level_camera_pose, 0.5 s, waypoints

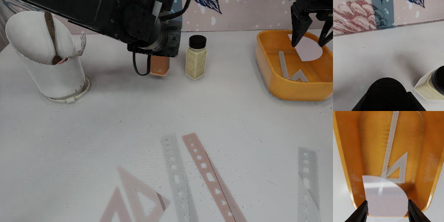R 307 243 449, -1 100 6, 100 1 -7, 55. L -23 249 472, 10 56 83, 99 5 -16, 46. Camera 360, -2 71 70, 100 3 0
R577561362499600506600501493055 L494562368510556583599505484046

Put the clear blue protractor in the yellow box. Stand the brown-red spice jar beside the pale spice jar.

R577562363499600506600501494014 L498559370515547587598500483000
